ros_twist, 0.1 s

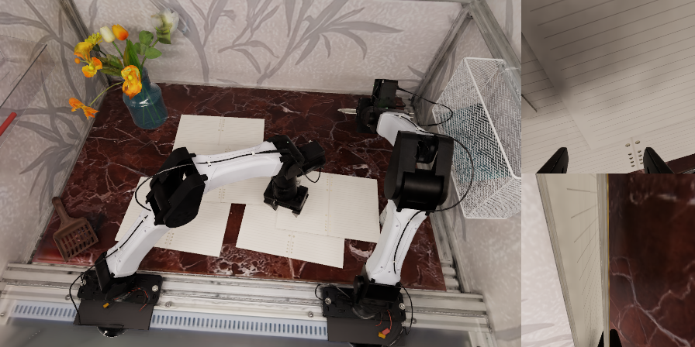R 558 -335 104, 73 -1 -68, -68 1 -73, 2. L 228 -107 54, -10 -13 -99, -35 -92 15, 58. Camera -162 -43 860, 53 2 -85, 6 -100 2

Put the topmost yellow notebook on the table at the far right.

right_twist: {linear: {x: -0.022, y: -0.001, z: -0.027}, angular: {x: 0.00, y: 0.00, z: 0.00}}
right_gripper: {position: 0.000}
left_twist: {linear: {x: 0.000, y: 0.000, z: 0.000}, angular: {x: 0.00, y: 0.00, z: 0.00}}
left_gripper: {position: 0.059}
